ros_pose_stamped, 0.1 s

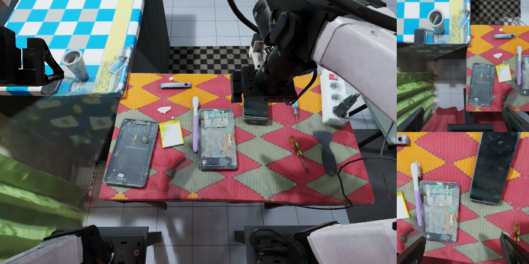R 326 -130 145, 20 9 -98, 7 -99 -8, 88. L 276 272 295, 44 -1 -90, -1 -100 1, 92. Camera 52 -1 552, 42 0 -91, -1 -100 0
right_pose: {position: {x: 0.3264, y: -0.1302, z: 0.1452}, orientation: {x: -0.994, y: -0.029, z: -0.101, w: 0.041}}
right_gripper: {position: 0.0876}
left_pose: {position: {x: 0.2762, y: 0.2722, z: 0.2950}, orientation: {x: 0.974, y: -0.003, z: 0.228, w: 0.004}}
left_gripper: {position: 0.0918}

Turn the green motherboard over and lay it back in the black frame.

right_pose: {position: {x: 0.3343, y: -0.1085, z: 0.1216}, orientation: {x: -0.996, y: -0.025, z: -0.082, w: 0.034}}
right_gripper: {position: 0.0871}
